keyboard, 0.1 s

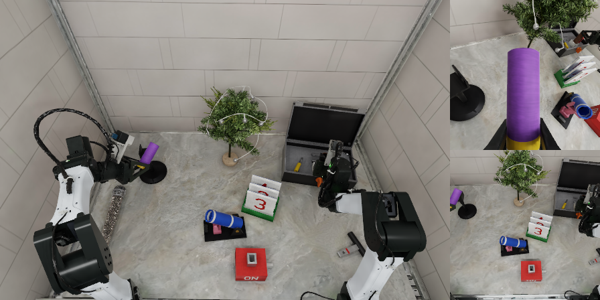R 391 777 628, 17 26 95, -98 0 18, 31. L -255 682 509, 68 48 55, 72 -32 -62, 32. Camera 922, 1 76 65, 100 -1 0

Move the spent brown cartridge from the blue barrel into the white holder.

R> d1 f1 x15 L> x16
